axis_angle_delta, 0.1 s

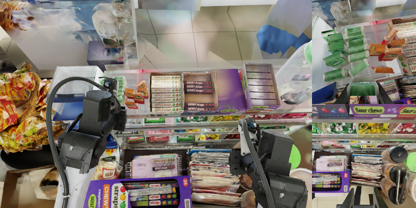R 277 -257 460, 50 0 -87, 0 -100 0, 27. L 423 110 491, 69 -13 -71, -19 -98 0, 37. Camera 140 -11 1132, 41 -1 -91, -3 -100 -1

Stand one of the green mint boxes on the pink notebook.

right position: 0.0 0.0 0.0; gripper: 2.7
left position: 0.0 -0.1 2.4; rotation: -0.13 -0.99 -0.02 0.5; gripper: 3.3
